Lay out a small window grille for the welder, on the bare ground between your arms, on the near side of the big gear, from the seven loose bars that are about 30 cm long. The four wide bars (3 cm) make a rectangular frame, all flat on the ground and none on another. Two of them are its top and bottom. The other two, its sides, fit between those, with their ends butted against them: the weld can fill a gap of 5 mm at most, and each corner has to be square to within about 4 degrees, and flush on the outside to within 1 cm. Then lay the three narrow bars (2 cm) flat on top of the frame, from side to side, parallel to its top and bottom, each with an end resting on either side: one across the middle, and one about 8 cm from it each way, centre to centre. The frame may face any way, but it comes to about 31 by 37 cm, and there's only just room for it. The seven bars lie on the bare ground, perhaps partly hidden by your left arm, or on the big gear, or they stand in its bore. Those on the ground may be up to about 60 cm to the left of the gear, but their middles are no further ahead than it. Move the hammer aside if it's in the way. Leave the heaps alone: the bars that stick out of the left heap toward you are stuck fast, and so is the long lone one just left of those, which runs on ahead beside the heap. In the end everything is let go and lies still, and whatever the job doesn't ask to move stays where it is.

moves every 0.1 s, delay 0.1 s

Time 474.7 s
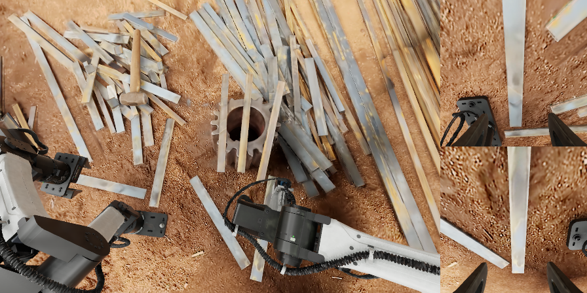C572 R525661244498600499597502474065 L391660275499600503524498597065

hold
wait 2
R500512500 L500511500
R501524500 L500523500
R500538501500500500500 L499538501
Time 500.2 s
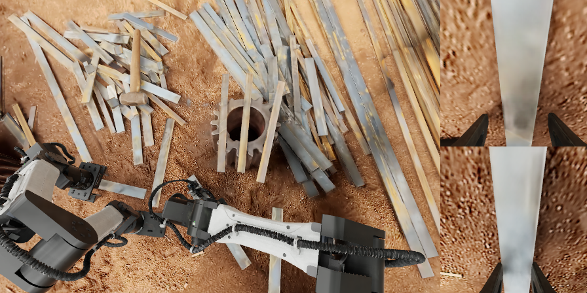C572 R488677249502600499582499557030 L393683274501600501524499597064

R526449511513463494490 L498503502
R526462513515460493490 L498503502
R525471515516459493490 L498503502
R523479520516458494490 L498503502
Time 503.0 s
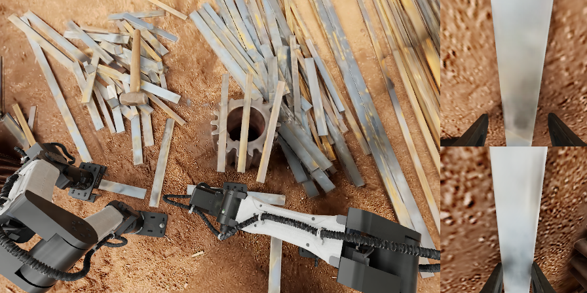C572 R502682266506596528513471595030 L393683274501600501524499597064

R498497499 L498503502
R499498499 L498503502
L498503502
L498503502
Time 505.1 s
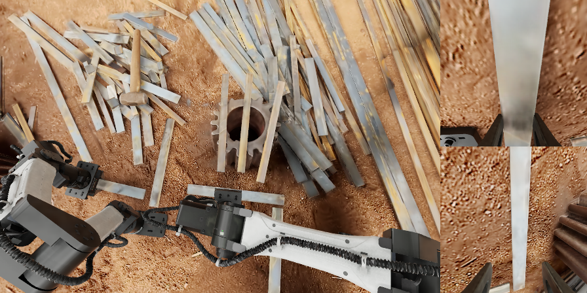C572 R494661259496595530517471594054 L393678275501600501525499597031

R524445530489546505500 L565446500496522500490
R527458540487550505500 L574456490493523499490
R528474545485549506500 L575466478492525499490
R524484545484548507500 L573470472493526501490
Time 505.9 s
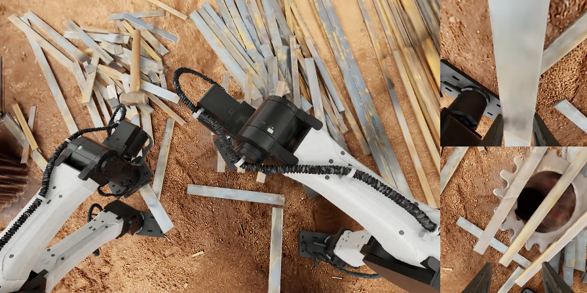C572 R506627293491596526590497543054 L438660270497600496585505552031

R514500541486540514500 L544497439499524497490
R511504533487534513500 L538503435499523496490
R506509520487525510500 L533513433499520496490
R501511513488519508500 L530520432499518496490
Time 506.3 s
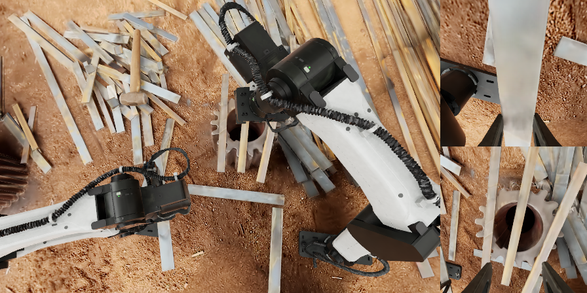C572 R514622310486595528599514504054 L453661252496600500599504513031

R497513504489512505500 L525526438499514496490
R495515500490507502500 L524528444498511494490
R495516497491504501500 L519529457497505493490
R495517498492503500500 L515528467497503494490
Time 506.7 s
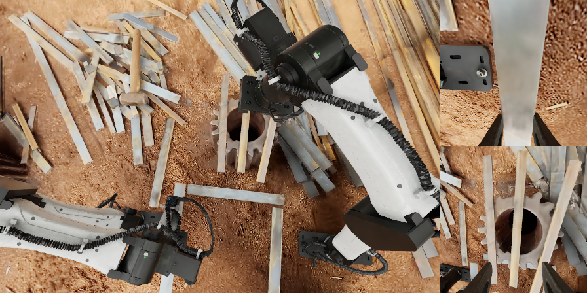C572 R515621312484595526598519493054 L459671233496600503599505488031

R495517498492503500500 L511523479497500494490
R495517498492502500500 L509519487497499495490
R496515498493502500500 L508513492497498496490
R498510499495501500500 L506509494498499497490
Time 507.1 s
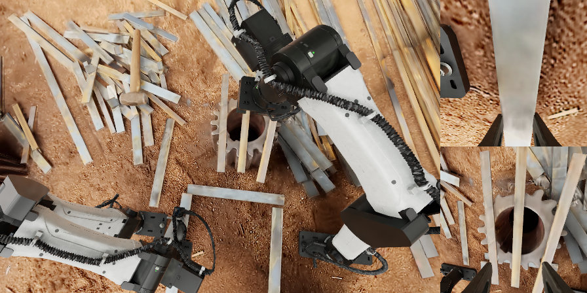C572 R514623312484596523598519491054 L461680228499600502599502487031

R500504499 L505505495
L503502496
L502499496
L501498497
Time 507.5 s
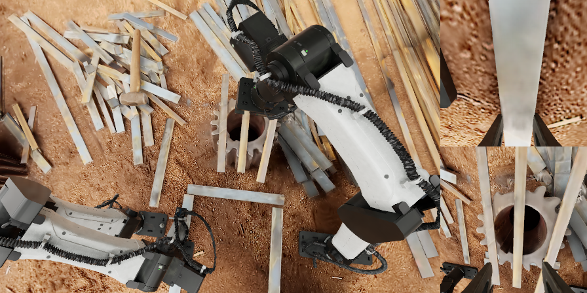C572 R514625312483596520598519489054 L462683228500600501599500487031

L501497497
L500497497
L499497498
L499497498
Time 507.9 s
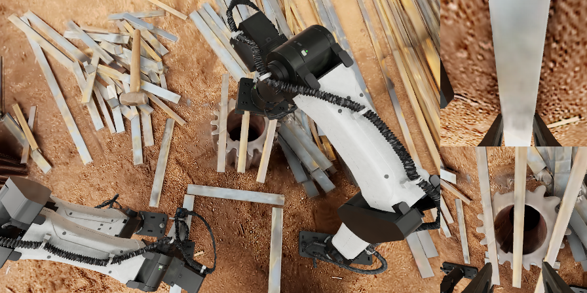C572 R514625312483597520598519489054 L462683227501600501599499487031

L499497498
L499497498
L500497498
L500497499
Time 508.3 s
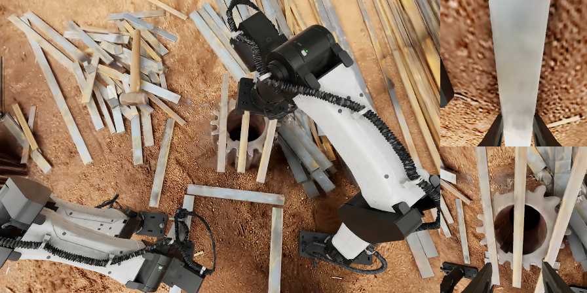C572 R514625312483597520598519489054 L462683227501600501599499487031

L500497499
L500497499
L501497499
L501497499
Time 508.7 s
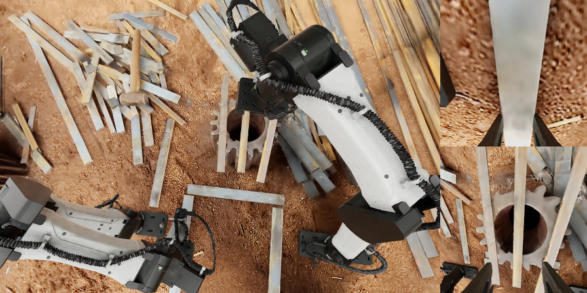C572 R514625312483597520598519489054 L462683227500600501599500487031

L501498499
L502498498
L502499498
L502499499
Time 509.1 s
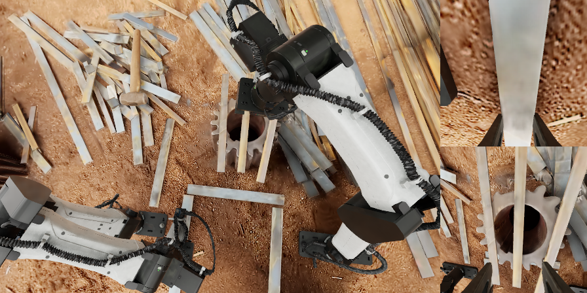C572 R514625312483597520598519489054 L462683227500600501599500487031

hold
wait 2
R498507502498500498500 L502500498499500499490
R497514504495500496500 L503500497498500499490
R494524508493500495500 L503500497498500499533
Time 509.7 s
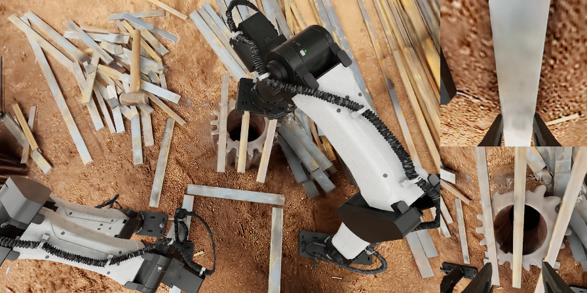C572 R514626312484597519598518489054 L462682227501600501599499487031

R493530509493500495500 L503500497498500499533
R496531506493500494500 L503500498499500499529
R497529504493500495500 L500503500
R498525503494500495500 L498499500
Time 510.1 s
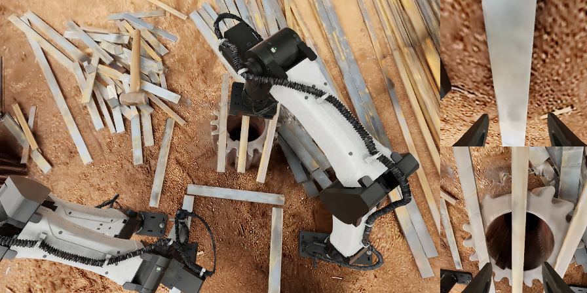C572 R512637315491599510599511487054 L463681226503600499599497487063

R498522502494500496500 L498493500
R499516502496500497500 L497478507
R499510501497500498500 L494466515
R500506500 L487463542501500504500
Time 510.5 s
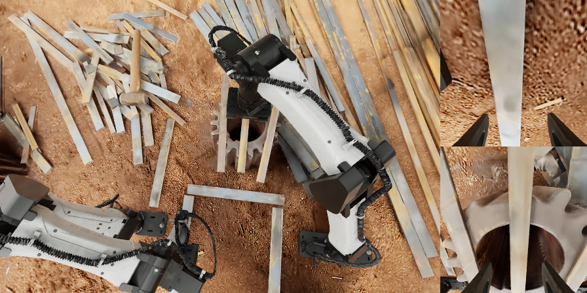C572 R511645316495600504599505487054 L465677226505600498599495488063

R500504500498500499500 L479467567502501507500
R501504499 L469479584504504510500
R501506498498500498500 L462486584503509511500
R501505498 L460491581502514510500
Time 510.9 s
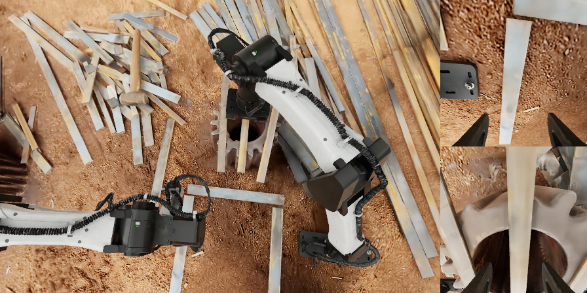C572 R511647316496600502599504487054 L463665247507600499600493501063

R501505498498500498500 L462492579501517508500
R501505498 L463493577501519505500
R501505498 L463495577500520505500
R501502498 L466498568500520504500
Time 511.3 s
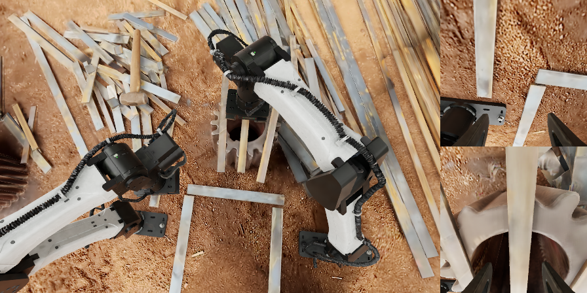C572 R511648316497600501599503487054 L452660274503600500600497504063

R501500498 L472500559501519502500
R501500498 L480502543502517501500
L485504534502514501500
L492505522502510501500
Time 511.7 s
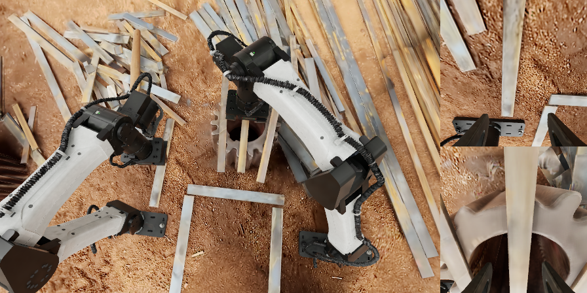C572 R511648316497600501599503487054 L444658291503600499600497495063

L495506514501507501500
L498506509501505501500
L498506509501503501500
L498506509
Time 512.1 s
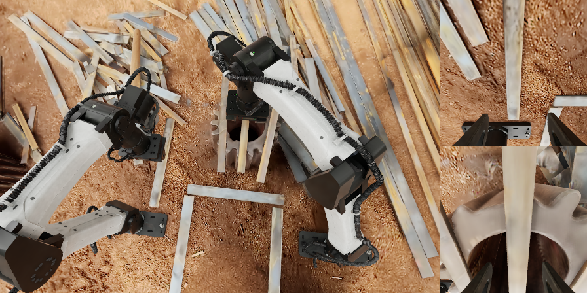C572 R511648316498600500599502487054 L443658293503600499599497488063

L498506508
L498505507
L499503505
L498502503
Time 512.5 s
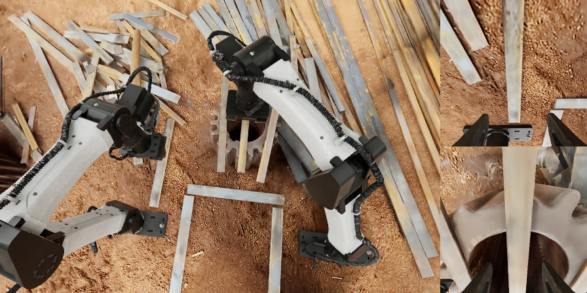C572 R511648316498600500599502487054 L443659295503600500599497487063

L498502501
L498501500
L498501499
L499501498
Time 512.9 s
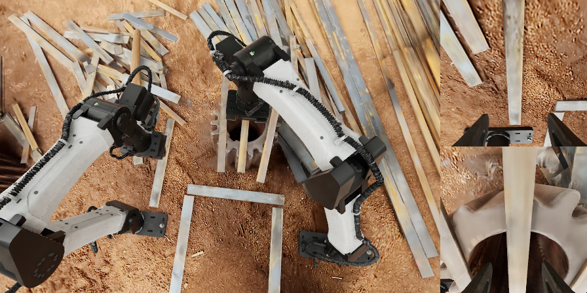C572 R511648316498600500599502487054 L443659296503600501599497487063

L499501498
L499501498
L500501498
L500501498
L500501498
L500501498
L500501498
L500501498
L500501498
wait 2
L500501498
L499513498
L499524498
L499537500
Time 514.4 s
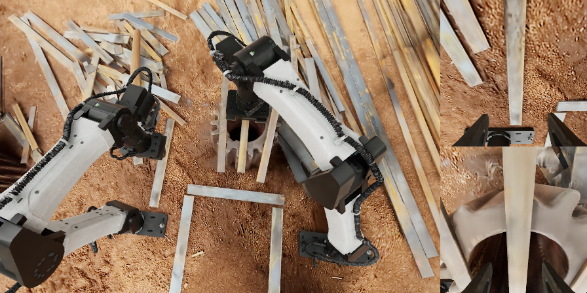C572 R511648316498600500599502487054 L442662295502600499599498487063

L501542505
L503540510504500499500
L504536513506500499500
L504527515507500498500
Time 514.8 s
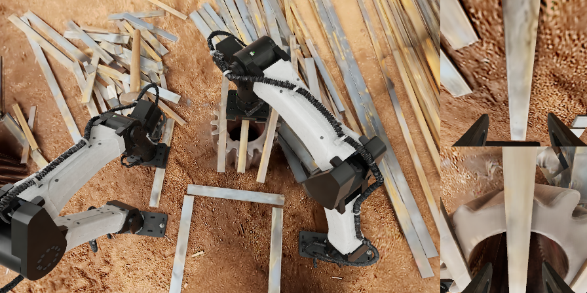C572 R511648316498600500599502487054 L441675291500600494599499487063

L504521514506500498500
L504513513506500498500
L504509511505500499500
L503506509504500499500
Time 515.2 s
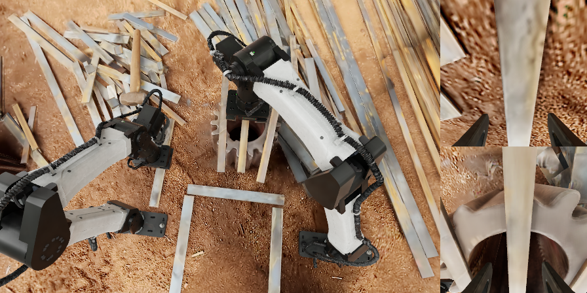C572 R511648316498600500599502487054 L441682293501600497599499487063

L502504507
L501503505
L501502504
L501501503
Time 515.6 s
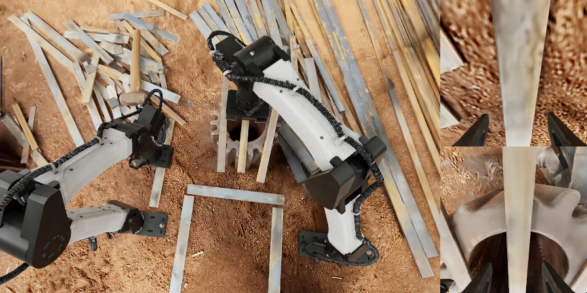C572 R511648316498600500599502487054 L442683294501600499599499487063

L501501503
L501501503
L501501503
hold
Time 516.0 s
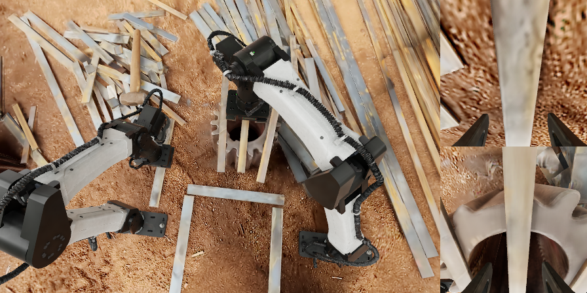C572 R511648316498600500599502487054 L442683295502600500599498487063

hold
hold
L500500501500500500460
L500500500500500500460
L501500500500500500460
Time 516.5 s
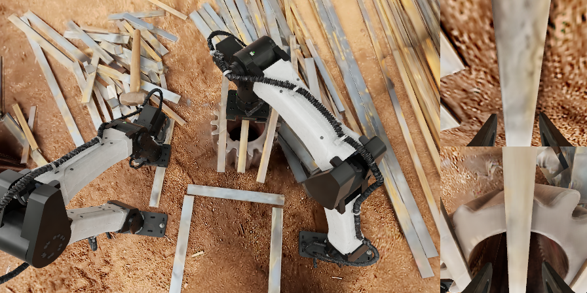C572 R511648316498600500599502487054 L442683295501600500599499487038

L500500499500500500470
L500500500500500500471
L499500500500500500471
L499492500
L498484500
L505468498
L512451495501502499490
